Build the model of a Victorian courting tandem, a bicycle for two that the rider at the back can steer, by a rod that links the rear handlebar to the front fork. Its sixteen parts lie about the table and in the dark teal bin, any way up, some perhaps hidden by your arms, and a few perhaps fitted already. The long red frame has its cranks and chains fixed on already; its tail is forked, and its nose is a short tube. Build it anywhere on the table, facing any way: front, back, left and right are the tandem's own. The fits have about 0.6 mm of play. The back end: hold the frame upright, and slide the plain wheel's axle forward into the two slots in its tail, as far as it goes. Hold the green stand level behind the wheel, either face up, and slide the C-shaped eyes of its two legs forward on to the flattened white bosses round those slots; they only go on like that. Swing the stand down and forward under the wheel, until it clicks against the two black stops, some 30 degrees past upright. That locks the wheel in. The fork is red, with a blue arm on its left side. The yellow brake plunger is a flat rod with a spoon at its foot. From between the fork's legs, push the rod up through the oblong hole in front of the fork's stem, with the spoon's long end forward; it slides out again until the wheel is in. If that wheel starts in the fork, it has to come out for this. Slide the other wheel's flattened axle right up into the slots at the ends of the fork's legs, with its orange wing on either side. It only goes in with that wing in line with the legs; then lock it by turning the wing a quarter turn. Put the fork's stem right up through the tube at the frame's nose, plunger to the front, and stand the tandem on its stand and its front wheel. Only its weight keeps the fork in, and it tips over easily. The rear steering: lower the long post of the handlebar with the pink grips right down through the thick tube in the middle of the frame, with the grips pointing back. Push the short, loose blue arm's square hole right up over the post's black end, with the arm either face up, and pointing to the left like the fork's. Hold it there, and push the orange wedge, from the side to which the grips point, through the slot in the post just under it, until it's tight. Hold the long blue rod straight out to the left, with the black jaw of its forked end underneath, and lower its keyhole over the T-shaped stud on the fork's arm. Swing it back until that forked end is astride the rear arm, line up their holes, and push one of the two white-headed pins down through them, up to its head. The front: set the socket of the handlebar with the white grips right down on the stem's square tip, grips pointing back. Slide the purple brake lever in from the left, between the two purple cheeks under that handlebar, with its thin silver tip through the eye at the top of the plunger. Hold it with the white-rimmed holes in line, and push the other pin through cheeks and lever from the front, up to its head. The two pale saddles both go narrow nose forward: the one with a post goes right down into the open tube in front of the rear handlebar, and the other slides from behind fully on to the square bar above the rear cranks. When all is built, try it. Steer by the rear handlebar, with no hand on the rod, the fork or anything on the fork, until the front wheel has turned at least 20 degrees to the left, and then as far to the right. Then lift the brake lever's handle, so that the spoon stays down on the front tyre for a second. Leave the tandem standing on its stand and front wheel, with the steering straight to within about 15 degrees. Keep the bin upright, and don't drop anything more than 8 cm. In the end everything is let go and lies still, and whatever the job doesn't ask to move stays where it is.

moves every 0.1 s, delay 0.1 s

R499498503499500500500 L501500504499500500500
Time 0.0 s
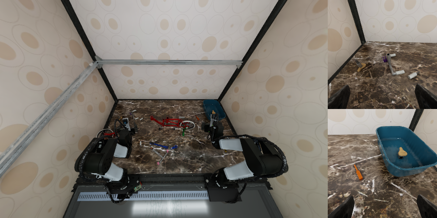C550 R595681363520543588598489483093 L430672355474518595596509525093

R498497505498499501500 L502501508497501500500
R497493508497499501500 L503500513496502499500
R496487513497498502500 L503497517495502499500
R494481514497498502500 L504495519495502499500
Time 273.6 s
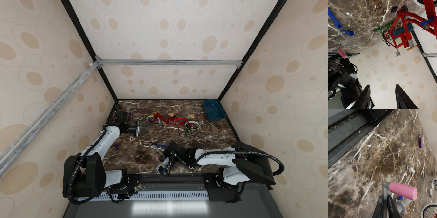C550 R492685294426566509451437560008 L478655331589540521500454589036

R498478524486524505492
R498477525485524506492
R500478525485524507492
R500478524484524507492
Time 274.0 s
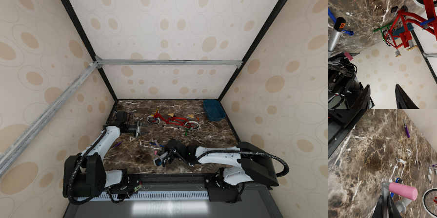C550 R491679300425564517469443576008 L478655331589540521500454589036

R501477523484524508492
R501475523484524508492
R502474524485524509492
R502474524485524510492
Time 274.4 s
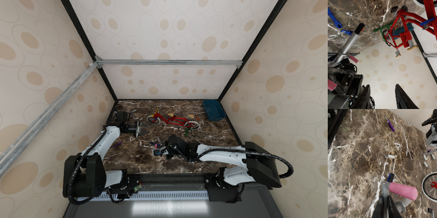C550 R490671306425561525493456589008 L478655331589540521500454589036

R504474524485524510492
R504473523485524511492
R505472523485524512492
R505471523485524512492
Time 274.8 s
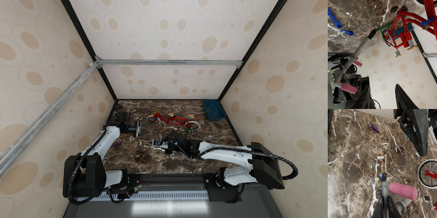C550 R491665311426559531513467594008 L478655331589540521500454589036

R506471523485524513492
R507471523486523513492
R508470522486523514492
R509470522486523514492
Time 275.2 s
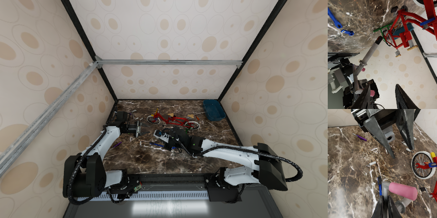C550 R492656317427556540539485591008 L478655331589540521500454589036

R510469522486523515492
R510468522487523515492
R512469521487522516492
R512469521487522516492
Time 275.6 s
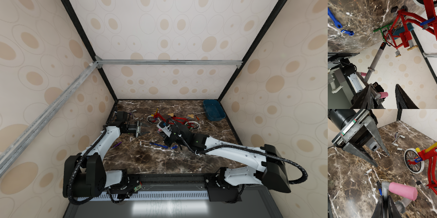C550 R494649321429553546555501583008 L478655331589540521500454589036

R510477516491517512492
R506485512495511508492
R503492508498507505492
R502494507499504503492
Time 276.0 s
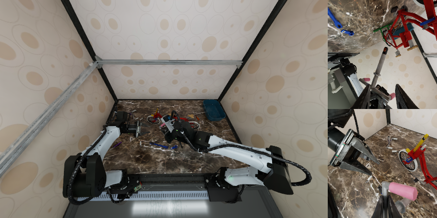C550 R496644324431551551565514574008 L478655331589540521500454589036

R502494507500503502492
R501493507501503502492
R501493506501502502492
R500494504
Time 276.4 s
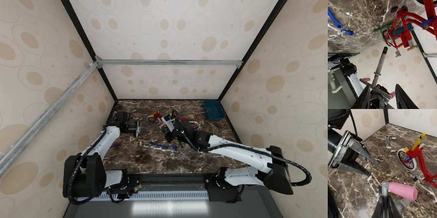C550 R497643325431551552567516572008 L478655331589540521500454589036

R500496503
R499497501
R499497500
R499498500
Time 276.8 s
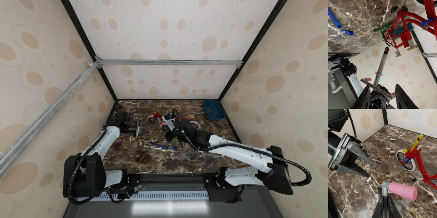C550 R497643326432550553568516572008 L478655331589540521500454589036

R499498500
R498498500
R498498500
R499498500
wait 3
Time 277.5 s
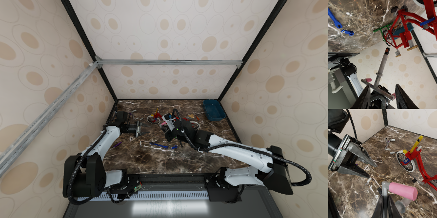C550 R497642326431550553568516572008 L478655331589540521500454589036

R503492504497505504492
R507484509493511509492
R511477512490516513492
R516476514488518514492
R519480514486519514492
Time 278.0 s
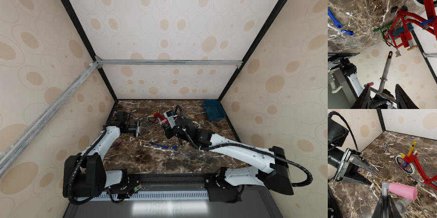C550 R498634329432544558572529563008 L478655331589540521500454589036

R520485514485519513492
R521489514484519513492
R521491514484519513492
R522491515484519513492
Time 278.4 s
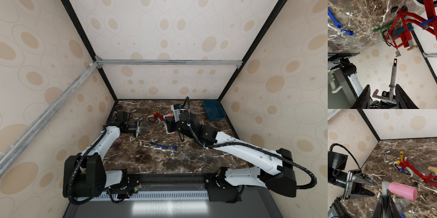C550 R501628333435541564576545547008 L478655331589540521500454589036

R523491515484519513492
R524492516484519514492
R524494516484519514492
R525497517484519513492
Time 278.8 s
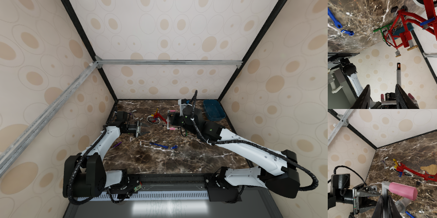C550 R508621340442539571573564524008 L478655331589540521500454589036

R525498518484519513492
R526502521484519512492
R526507523483519512492
R527514526482520510492
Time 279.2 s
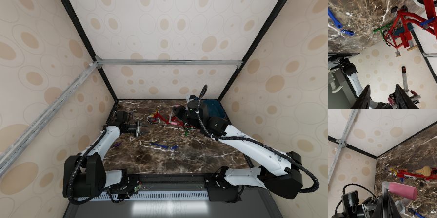C550 R514616345448538576565576505008 L478655331589540521500454589036

R526521528481520509492
R526527529480520508492
R527531530480519508492
R527531528481519507492
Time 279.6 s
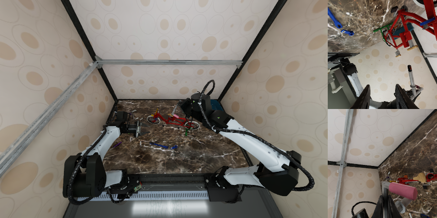C550 R524615356460543581550584480008 L478655331589540521500454589036

R527529525482518507492
R516526515485511504492
R516526512487510504492
R514526511487509504492
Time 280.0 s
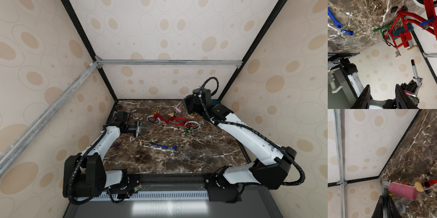C550 R531617363468547582539585466008 L478655331589540521500454589036

R512525510488508502492
R507529508489506501492
R503532505490504500492
R502534504491503499492
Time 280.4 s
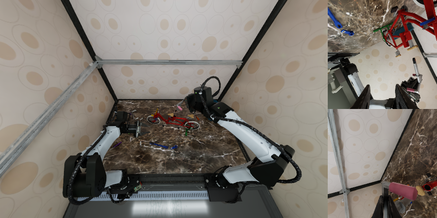C550 R534618366472550582531586459008 L478655331589540521500454589036

R502534504491502498492
R501536503492501497492
R499538503492500497492
R498539502492500497492
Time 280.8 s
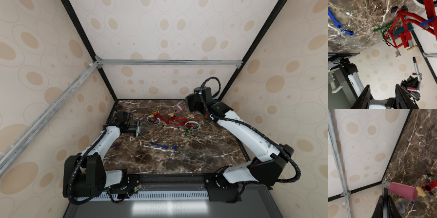C550 R535620367473551582528586456008 L478655331589540521500454589036

R497537502493500497492
R497534502494500497492
R497531502494499497492
R498529501494499496492
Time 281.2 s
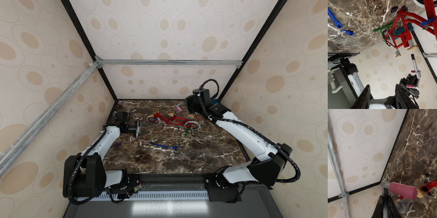C550 R535623367474551582528585455008 L478655331589540521500454589036

R498527501494499496492
R498528500494499496492
R498528500494499496492
R498525500494499496492
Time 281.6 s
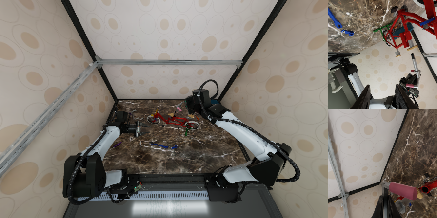C550 R535625367474552581528585455008 L478655331589540521500454589036

R499516500496499498492
R500506499
R501502498
R501500498
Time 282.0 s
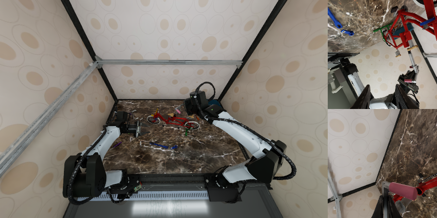C550 R534630368475556579530582451008 L478655331589540521500454589036

R502499498
R502499499
R502498499
R502499499
R501499499
R501498498
R501498498
R501498499
R501498499
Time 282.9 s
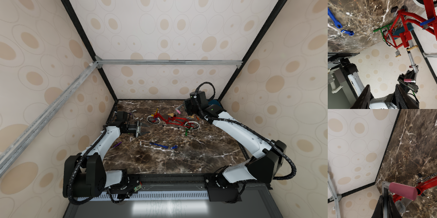C550 R534630367475557578530582451008 L478655331589540521500454589036

R500497499
R500497499
R500497499
R500497500
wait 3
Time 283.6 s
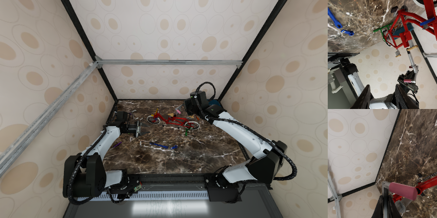C550 R535630367475556579530582451008 L478655331589540521500454589036

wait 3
R499501500
R499502500
R498503500
R498505501
R498506501
R498507501
R498505502
R498502502
R498500503
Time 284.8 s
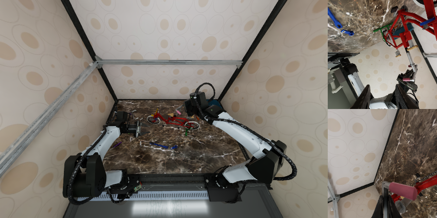C550 R535632367475558578531581450008 L478655331589540521500454589036

R498500503
R498501503
R498501502
R499501502
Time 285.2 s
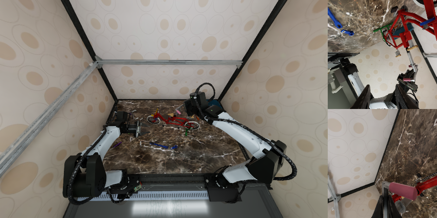C550 R534632367475557578530582451008 L478655331589540521500454589036

hold
hold
hold
R499503500
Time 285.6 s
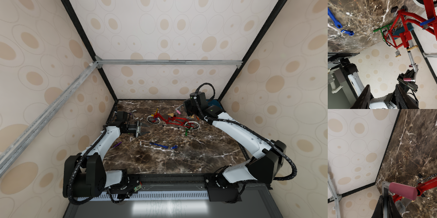C550 R534631368475556579530582452008 L478655331589540521500454589036

R499504500
R499504500
R500504500
R500503500
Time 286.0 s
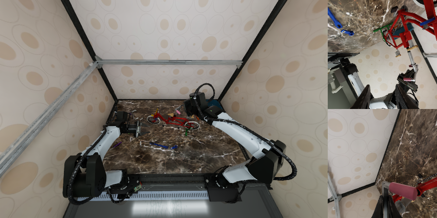C550 R534632367475556579530582452008 L478655331589540521500454589036

R500503500
R500502500
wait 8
R500503500
R499505500
R499505500
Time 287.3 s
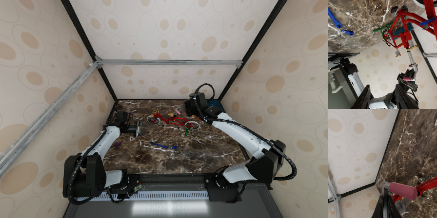C550 R534633367475556579530582451008 L478655331589540521500454589036

R499502500
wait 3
R500502500
R499504500
R499505500
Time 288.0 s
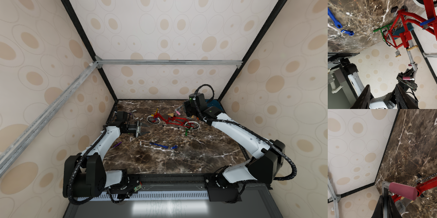C550 R534633367475556579530582451008 L478655331589540521500454589036

R499505501
R499505501
R499505502
R499505502
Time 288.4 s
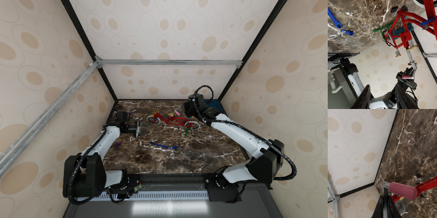C550 R533635367475556579530582451008 L478655331589540521500454589036

R499506502
R499506502
R498507502
R499506502
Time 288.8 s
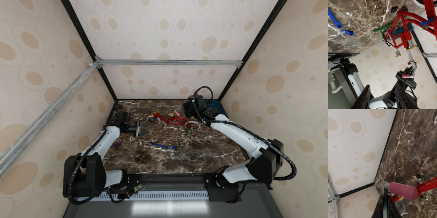C550 R533636367475556579530582451008 L478655331589540521500454589036

R499504501
R500502501
R500502501
R500502501
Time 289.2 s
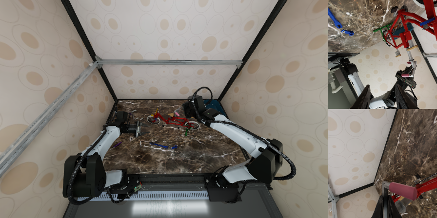C550 R533637367475556579530582451008 L478655331589540521500454589036

R500502501
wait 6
R500501501
R500502501
hold
hold
hold
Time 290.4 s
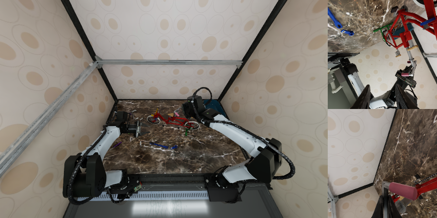C550 R533638368475556579530582451008 L478655331589540521500454589036

hold
R500502500
R499504500
R500504500
R500503499
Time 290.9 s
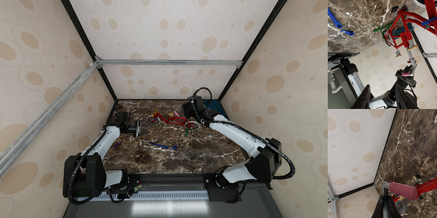C550 R533638368475556579530582452008 L478655331589540521500454589036

R500502499
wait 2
R500504499
R499507500
R499509500
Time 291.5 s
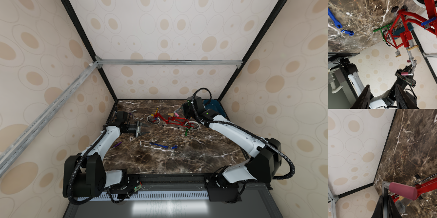C550 R532639368474556579530582451008 L478655331589540521500454589036

R498510500
R498510500
R498510500
R498510500
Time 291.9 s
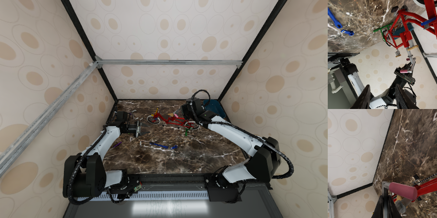C550 R532642368474556579530582451008 L478655331589540521500454589036

R498510500
R499510500
R499509501
R499510501
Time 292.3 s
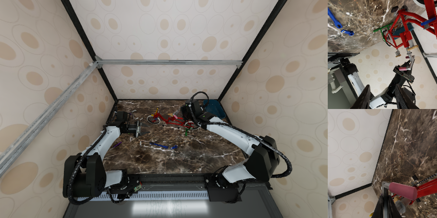C550 R531645368474556579530582452008 L478655331589540521500454589036

R498510501
R498510500
R498510500
R499509500
